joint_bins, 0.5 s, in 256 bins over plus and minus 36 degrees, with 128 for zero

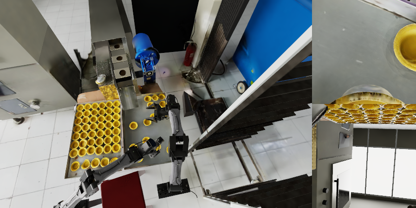R joints -9 125 111 -64 -69 98, 471 -234 199, 21 92 -33, -98 20 -7, 76. L joints -65 145 129 -33 0 -1, 268 -262 66, 27 -59 -77, -91 -42 0, 60. Camera 45 -217 1062, 49 -9 -87, -18 -98 0

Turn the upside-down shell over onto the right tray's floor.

128 128 128 128 128 128 212 128 137 144 122 128 128 162
